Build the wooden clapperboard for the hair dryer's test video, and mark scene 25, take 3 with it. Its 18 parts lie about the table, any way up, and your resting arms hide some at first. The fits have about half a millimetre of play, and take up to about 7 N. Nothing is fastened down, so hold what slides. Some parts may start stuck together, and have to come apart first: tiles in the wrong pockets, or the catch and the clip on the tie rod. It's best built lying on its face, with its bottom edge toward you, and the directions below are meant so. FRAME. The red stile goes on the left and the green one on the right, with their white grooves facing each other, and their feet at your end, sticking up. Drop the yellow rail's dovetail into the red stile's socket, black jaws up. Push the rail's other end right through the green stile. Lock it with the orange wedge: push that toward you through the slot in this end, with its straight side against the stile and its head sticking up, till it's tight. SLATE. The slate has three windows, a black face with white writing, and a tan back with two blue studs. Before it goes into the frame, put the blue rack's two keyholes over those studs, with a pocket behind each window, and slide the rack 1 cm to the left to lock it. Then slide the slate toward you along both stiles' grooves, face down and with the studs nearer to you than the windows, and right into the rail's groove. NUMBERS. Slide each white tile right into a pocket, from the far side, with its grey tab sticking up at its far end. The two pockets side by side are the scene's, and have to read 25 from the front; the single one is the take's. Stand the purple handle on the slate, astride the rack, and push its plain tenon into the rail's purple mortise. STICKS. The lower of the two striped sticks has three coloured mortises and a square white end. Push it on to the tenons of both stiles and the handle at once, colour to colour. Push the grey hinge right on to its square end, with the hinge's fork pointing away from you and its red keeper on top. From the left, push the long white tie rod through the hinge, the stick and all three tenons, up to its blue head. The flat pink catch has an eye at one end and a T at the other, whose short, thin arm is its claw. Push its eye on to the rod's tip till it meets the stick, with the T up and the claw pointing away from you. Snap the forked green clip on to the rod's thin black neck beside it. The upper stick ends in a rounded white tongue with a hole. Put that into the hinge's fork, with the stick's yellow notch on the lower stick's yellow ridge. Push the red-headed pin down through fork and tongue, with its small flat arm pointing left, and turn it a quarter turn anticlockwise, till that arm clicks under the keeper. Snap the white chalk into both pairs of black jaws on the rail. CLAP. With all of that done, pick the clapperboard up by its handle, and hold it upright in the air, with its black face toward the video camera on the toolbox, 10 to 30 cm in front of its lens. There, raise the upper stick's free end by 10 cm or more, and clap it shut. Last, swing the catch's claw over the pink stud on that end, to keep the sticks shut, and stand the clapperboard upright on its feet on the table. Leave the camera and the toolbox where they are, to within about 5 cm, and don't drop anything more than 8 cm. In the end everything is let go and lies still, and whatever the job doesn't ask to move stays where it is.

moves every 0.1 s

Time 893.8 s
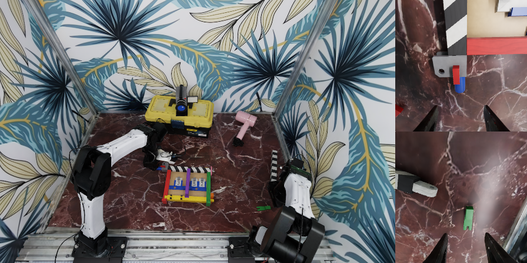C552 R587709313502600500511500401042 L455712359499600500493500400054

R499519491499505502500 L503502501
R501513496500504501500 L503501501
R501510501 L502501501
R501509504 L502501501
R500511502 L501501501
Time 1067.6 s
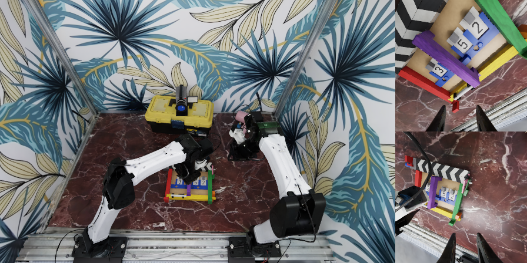C552 R541675346464592514592532522023 L494699333494600495567501426035

L500515509495470503500
L500516509495470504500
L501517510495470504500
L501519510495469504500
L500521510495469504500
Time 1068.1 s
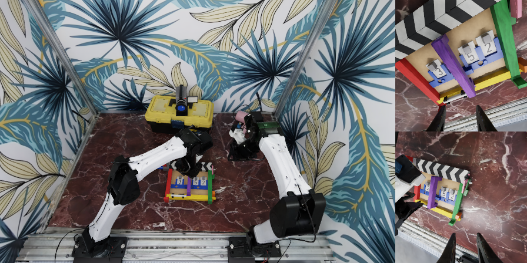C552 R541675346464592514592532522023 L496700338498600491588498453035

L499522509494471504500
L500522509495474504500
L500521508495478504500
L500521507495480504500
L499521506495482504500
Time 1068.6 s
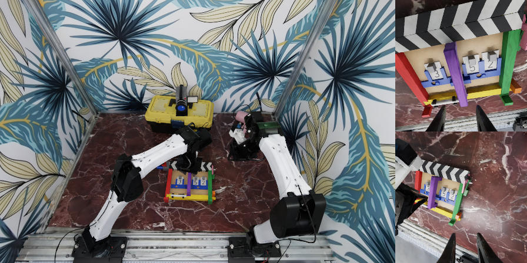C552 R541674346464592514592532522023 L498702341501599489598496480035

L498522506495482504500
L498522506495484504500
L498521505496489504500
L498519504497493504500
L497518502497496504500
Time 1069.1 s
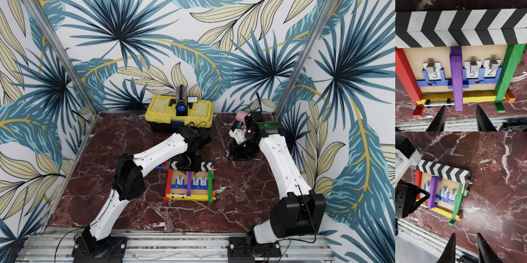C552 R541674346464592514592532522023 L498703343502599487600497494035

L497517502497497503500
L497517501497498503500
L497517501497498504500
L497516502498499503500
L497511501
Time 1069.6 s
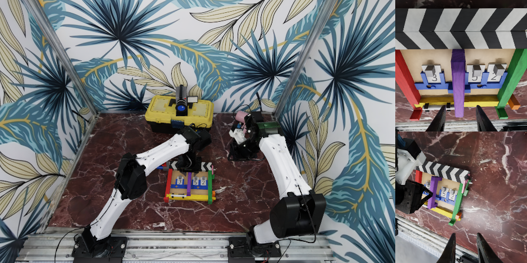C552 R541674346464592514592532522023 L498707343500599485600499496035

L498503501
hold
hold
hold
hold
